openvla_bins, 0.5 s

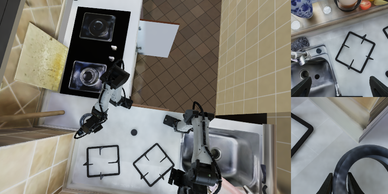R -371 219 980, -50 51 71, -62 -78 13, 24. L 164 418 686, -17 59 79, -92 -39 9, 94. Camera 1070, 0 -15 -99

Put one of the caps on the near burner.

120 91 110 127 138 144 0 101 110 156 132 133 154 239
